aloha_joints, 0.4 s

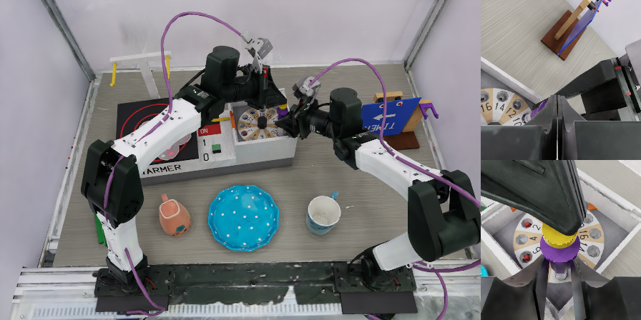R joints 18 83 49 16 -32 -9, 375 -89 193, 59 77 -25, 79 -61 -1, 20. L joints -36 107 93 -7 28 -19, 387 -81 266, 40 -86 -31, -73 -51 46, 0. Camera -193 7 938, 51 2 -86, -1 -100 -3
[-0.627, 1.864, 1.626, -0.130, 0.485, -0.332, 0.00, 0.316, 1.452, 0.859, 0.272, -0.565, -0.159, 0.23]

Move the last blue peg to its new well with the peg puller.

[-0.626, 1.867, 1.621, -0.174, 0.493, -0.324, 0.00, 0.317, 1.443, 0.857, 0.294, -0.565, -0.160, 0.00]
